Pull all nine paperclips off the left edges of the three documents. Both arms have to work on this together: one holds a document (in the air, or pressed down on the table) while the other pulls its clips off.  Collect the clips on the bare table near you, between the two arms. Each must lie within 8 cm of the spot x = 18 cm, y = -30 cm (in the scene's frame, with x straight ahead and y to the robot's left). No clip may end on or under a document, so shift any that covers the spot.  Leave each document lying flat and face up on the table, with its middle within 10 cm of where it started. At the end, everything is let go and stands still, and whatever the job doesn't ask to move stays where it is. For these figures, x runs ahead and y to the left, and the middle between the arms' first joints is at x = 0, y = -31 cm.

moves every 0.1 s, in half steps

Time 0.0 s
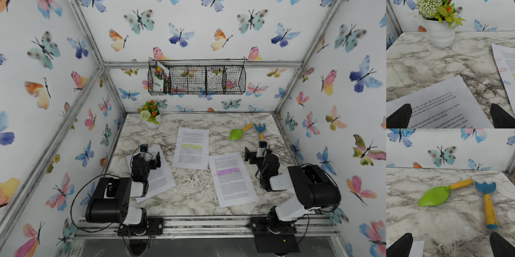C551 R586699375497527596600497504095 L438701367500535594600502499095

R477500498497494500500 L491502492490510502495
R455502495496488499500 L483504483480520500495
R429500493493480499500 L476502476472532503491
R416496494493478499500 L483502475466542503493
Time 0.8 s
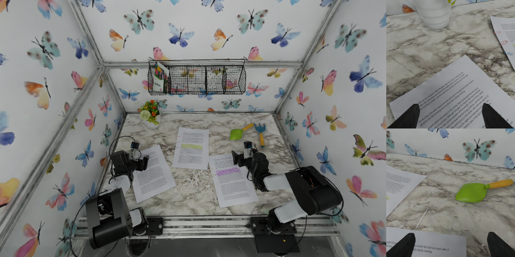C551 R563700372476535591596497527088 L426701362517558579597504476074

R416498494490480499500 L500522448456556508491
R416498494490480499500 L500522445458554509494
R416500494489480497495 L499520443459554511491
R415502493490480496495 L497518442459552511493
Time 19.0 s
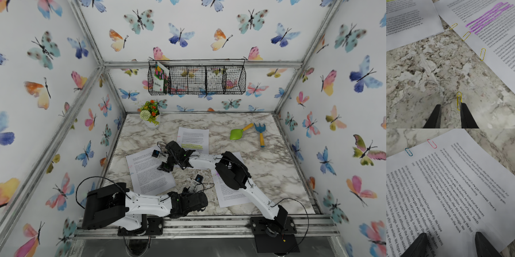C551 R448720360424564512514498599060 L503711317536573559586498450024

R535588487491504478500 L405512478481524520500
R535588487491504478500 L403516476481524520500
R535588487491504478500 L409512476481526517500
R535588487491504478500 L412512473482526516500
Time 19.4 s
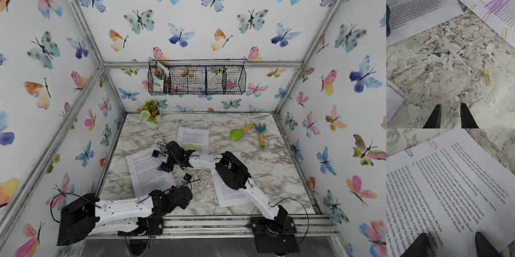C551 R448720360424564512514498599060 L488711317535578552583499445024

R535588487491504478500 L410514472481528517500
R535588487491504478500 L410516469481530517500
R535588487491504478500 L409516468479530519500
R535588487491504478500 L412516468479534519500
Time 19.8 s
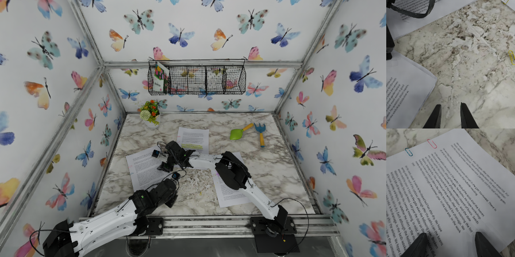C551 R448720360424564512514498599060 L473710317533581547582500442024

R535588487491504478500 L416516466478536517500
R535588487491504478500 L419516469476540516505
R535588487491504478500 L429508470478544512505
R535588487491504478500 L440496481483548506500
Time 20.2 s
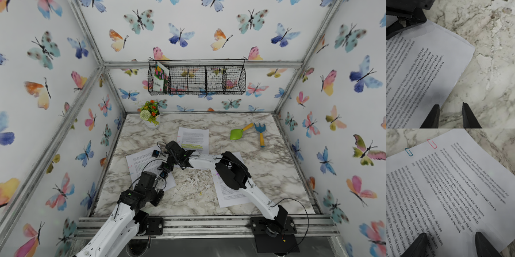C551 R448720360424564512514498599060 L454714317524590537581503441029

R535588487491504478500 L452486492487554502500
R535586487491504478500 L456480508493554499500
R535588487491504478500 L458478521496552499500
R535588487491504478500 L457476533501550499500
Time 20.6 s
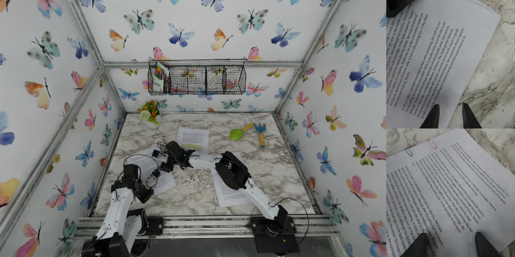C551 R448720360424564512514498599060 L442714318523595522573498431029

R535588487491504478500 L454476542503546500500
R535588487491504478500 L450476549504540501500
R535588487491504478500 L449478553504536501500
R535588487491504478500 L445478560506532503500
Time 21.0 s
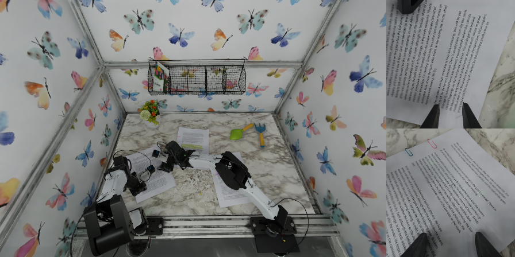C551 R448720360424564512514498599060 L432714325524596514562496422029

R535588487491504478500 L443482562503528506500
R535588487491504478500 L440484562502526507500
R535588487491504478500 L440484559502524507500
R535588487491504478500 L437484556499522507500
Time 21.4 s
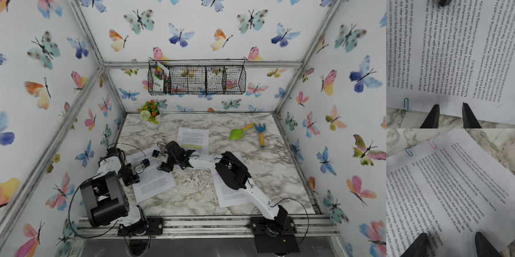C551 R448720360424564512514498599060 L422714335519598510554498416029

R535588487491504478500 L439486555499520507500
R535588487491504478500 L444492549496520504505
R535586487491504478500 L453496538494518503505
R535588487491504478500 L471496522494514500500
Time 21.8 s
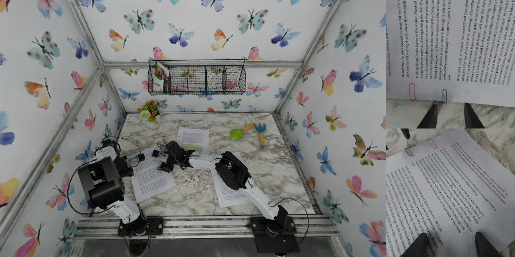C551 R448720360424564512514498599060 L411714344513599507547500412033

R535588487491504478500 L487506507497510497500
R535588487491504478500 L500514497498506493500
R535588487491504478500 L503514497500504492500
R535588487491504478500 L506518497500502492500
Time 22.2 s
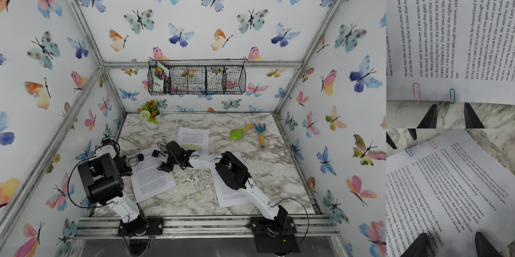C551 R448720360424564512514498599060 L409717346512599506545500411033

R535588487491504478500 L508518494500502492500
R535588487491504478500 L510520493500502492500
R535588487491504478500 L511516494500502492500
R535588487491504478500 L510514496500502492500
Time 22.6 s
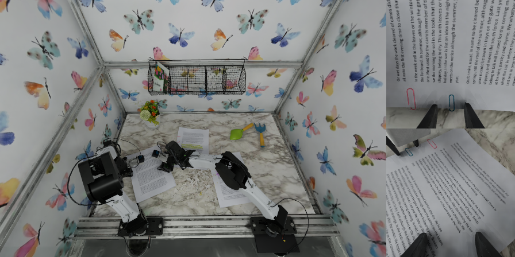C551 R448720360424564512514498599060 L409720345512599506544500410033

R535588487491504478500 L510514496500502492500
R535588487491504478500 L510516496500502492500
R535588487491504478500 L511514494500502492500
R535588487491504478500 L511506494500502492500
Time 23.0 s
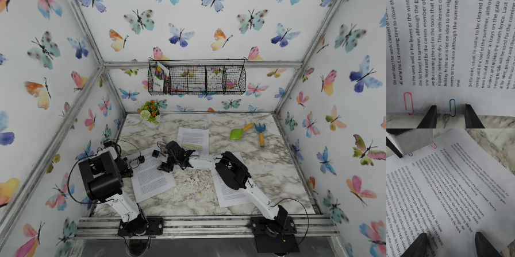C551 R448720360424564512514498599060 L409721345512599506544500410033

R535588487491504478500 L511506494500502492500
R535588487491504478500 L513506493498502490500
R535588487491504478500 L513506493498502490500
R535588487491504478500 L513506493498502490500
R535588487491504478500 L511506494500502492500
R535588487491504478500 L511506494500500492500
R535588487491504478500 L510506496498500493500
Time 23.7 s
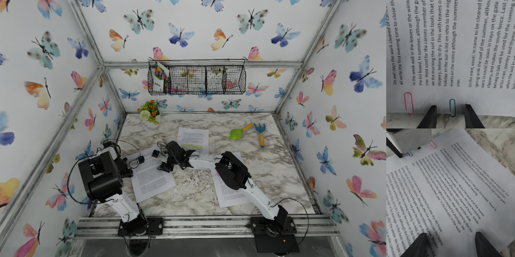C551 R448720360424564512514498599060 L409721345513599507544500410033

R535588487491504478500 L510506496498500493500
R535588487491504478500 L511506494498500493500
R535588487491504478500 L510502498496502493480
R535588487491504478500 L507498501494502492480
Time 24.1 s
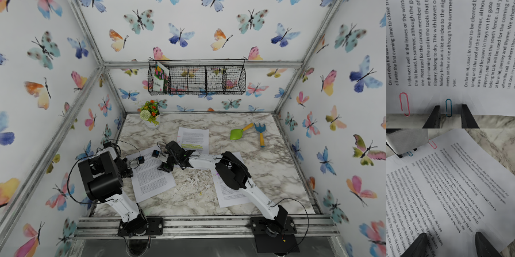C551 R448720360424564512514498599060 L410721344514599505544498410020

R535588487491504478500 L507496504496502493481
R535588487491504478500 L503498511500500494491
R535588487491504478500 L504498507
R535588487491504478500 L506498506
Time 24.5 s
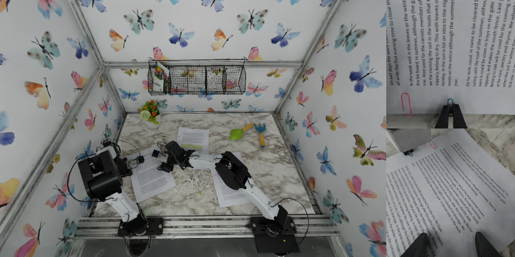C551 R448720360424564512514498599060 L409721345515599504544497410007

R535588487491504478500 L504492504
R535588487491504478500 L503486503
R535588487491504478500 L490482499
R535586487491504478500 L477478495
R535588487491504478500 L464474491
R535588487491504478500 L457470489
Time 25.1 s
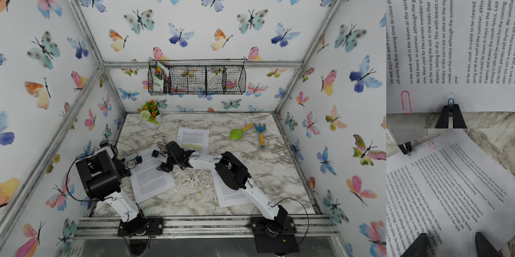C551 R447720360423563512513498599060 L407721343518598504544495410007

R539588488491504475500 L457468492
R539588488491504475500 L469470498
R541588489491504475500 L477464495
R538586489491504478500 L476454491
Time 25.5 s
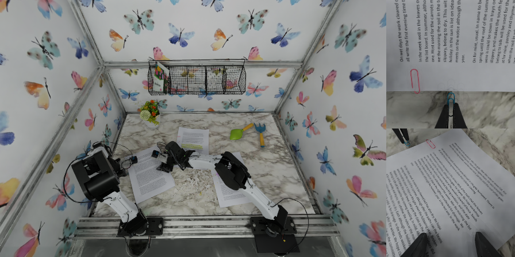C551 R447720360423563512513498599060 L402718343517598505544497410007

R538584489491504478500 L477456492
R537584488491504478500 L487468493
R538584487491504475500 L501478493
R539584488491504475500 L501480496
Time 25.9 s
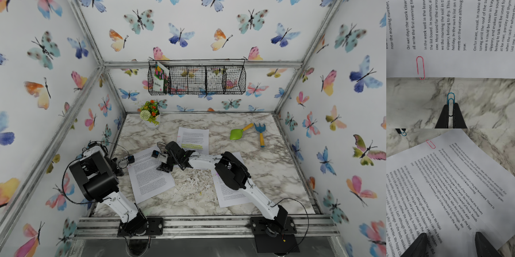C551 R447720360423563512513498599060 L399716342517598505544497410007

R538584489491504475500 L501480499
R538584489492504476500 L500480500
R538584489492504476500 L499482501
R538584489492504476500 L499486501
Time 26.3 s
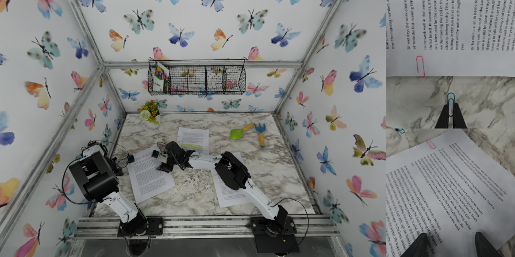C551 R447720360423563512513498599060 L399715342518598504544495410007

R538584489492504476500 L500490500
R538584489492504476500 L500492500
R538584489492504476500 L499492501
R538584489492504476500 L497494503
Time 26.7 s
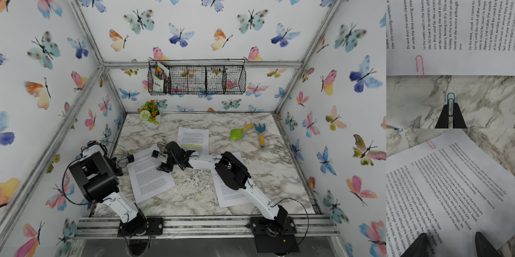C551 R447720360423563512513498599060 L400714342518598503544495410007

R538584489492504476500 L497496503
R538584489492504476500
R539584491492504476500
R539584491492504476500
R538584489492504476500 L522500491503496497500
R538584489492504476500 L545500482506492494500
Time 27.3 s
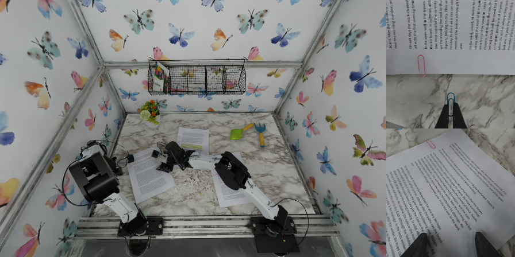C551 R447720360423563512513498599060 L400713341517598505544497410007

R538584489492504476500 L570502470507488490500
R538584489492504476500 L584506467507484484500
R538584489492504476500 L589508471508482483500
R538584489492504476500 L589508474510480481500
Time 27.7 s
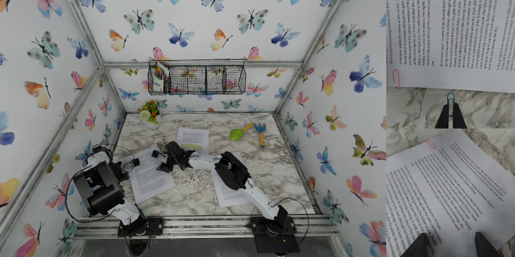C551 R447720360423563512513498599060 L411712334520598508549497413007

R538584489492504476500 L587508476510480481500
R538584489492504476500 L589508477511478480500
R538584489492504476500 L589508477511478480500
R538584489492504476500 L590508476511478480500
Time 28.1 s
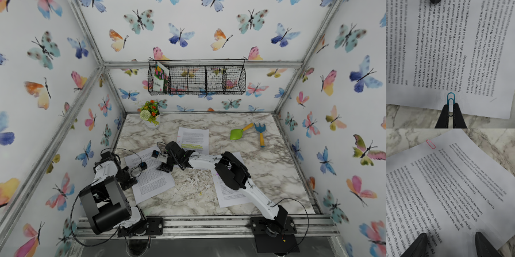C551 R447720360423563512513498599060 L424712329524596515555499416007

R538584489492504476500 L590506479511478480500
R539584491492504476500 L589506480511476480500
R539584491492504476500 L590506481509476479500
R538584489492504476500 L590506484509476479500
